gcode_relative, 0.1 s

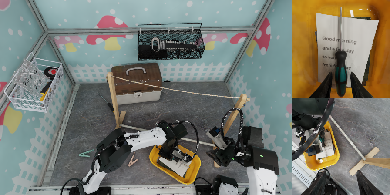R 146 -263 211, 44 36 -82, 63 -78 0, 60. L 173 -97 47, -12 -21 -97, -84 54 -2, 37. Camera -112 34 930, 61 -1 -79, -1 -100 0

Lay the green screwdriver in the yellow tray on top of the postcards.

T1 G91 G1 X0.0 Y0.0 Z0.0 A0.0 B0.0 C0.0 S59.8
T2 G91 G1 X-0.1 Y-0.5 Z0.3 A-0.1 B-0.1 C0.0 S24.2
